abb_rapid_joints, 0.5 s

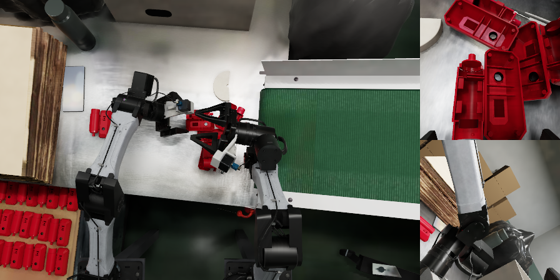R joints 2 117 64 86 -78 -25, 422 -51 267, 14 98 12, 51 -17 84, 94. L joints -12 147 124 -58 46 70, 485 2 44, -4 -73 -68, -100 -3 8, 85. Camera 286 -92 1083, 12 1 -99, 0 -100 -1
T_ROB_R: MoveAbsJ [2.2,116.8,64.4,86.0,-78.1,-25.4], vmax, fine, tool0;
T_ROB_R: g_MoveTo 93.9;
T_ROB_L: MoveAbsJ [-11.9,146.6,124.0,-57.6,46.4,70.1], vmax, fine, tool0;
T_ROB_L: g_MoveTo 85.0;

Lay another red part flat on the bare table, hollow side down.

T_ROB_R: g_MoveTo 94.2;
T_ROB_L: MoveAbsJ [-13.7,148.3,122.3,-51.7,47.2,66.7], vmax, fine, tool0;
T_ROB_L: g_MoveTo 83.7;
